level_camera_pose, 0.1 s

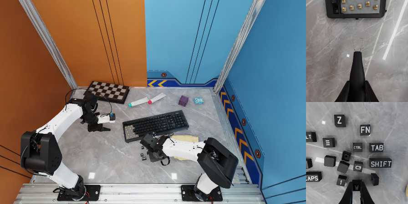R 29 856 308, -3 97 23, 97 -2 24, 14. L -296 763 431, 17 98 6, 23 2 -97, 23. Camera 885, 0 77 64, 100 0 0
R507714327497597523597498524014 L426691358517598506523502403023

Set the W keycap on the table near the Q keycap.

R507715327496597524597498524010 L426691358517598506523502403000
